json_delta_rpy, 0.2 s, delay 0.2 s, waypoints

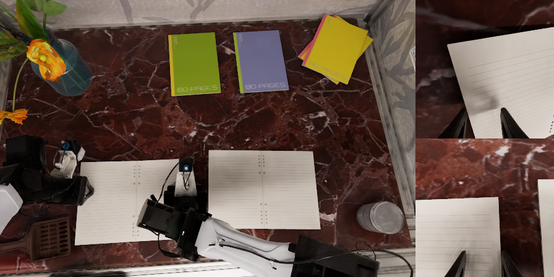R 239 54 16, 60 7 -80, -3 -99 -10, 42. L 240 313 33, 4 -18 -98, -13 -98 18, 40. Camera 154 8 758, 27 -3 -96, -6 -100 2

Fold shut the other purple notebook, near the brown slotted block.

{"right": {"position": {"x": -4.4, "y": 21.3, "z": -0.9}, "rotation": {"roll": 5.5, "pitch": 1.6, "yaw": 1.6}}, "left": {"position": {"x": -0.4, "y": -23.3, "z": 20.0}, "rotation": {"roll": -7.8, "pitch": -10.6, "yaw": -3.1}}}
